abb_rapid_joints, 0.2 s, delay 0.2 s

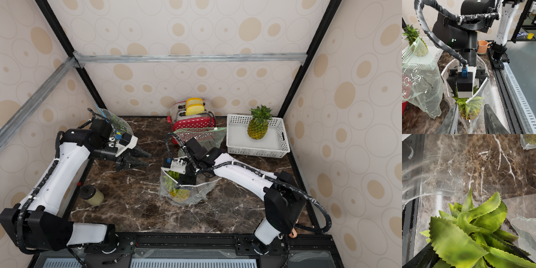R joints 49 92 72 -39 -22 -32, 220 31 170, 1 60 -80, 100 -5 -3, 76. L joints -4 79 79 -83 68 82, 217 132 323, -2 -93 -37, -100 3 -1, 32. Camera -121 -71 878, 64 1 -77, 1 -100 -1
T_ROB_R: MoveAbsJ [48.6,92.5,71.6,-38.5,-22.4,-32.5], vmax, fine, tool0;
T_ROB_R: g_MoveTo 75.9;
T_ROB_L: MoveAbsJ [-4.1,78.5,79.5,-83.3,67.7,81.7], vmax, fine, tool0;
T_ROB_L: g_MoveTo 32.3;

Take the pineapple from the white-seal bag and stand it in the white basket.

T_ROB_R: MoveAbsJ [48.5,91.0,71.8,-38.3,-23.8,-32.7], vmax, fine, tool0;
T_ROB_R: g_MoveTo 76.7;
T_ROB_L: g_MoveTo 33.5;
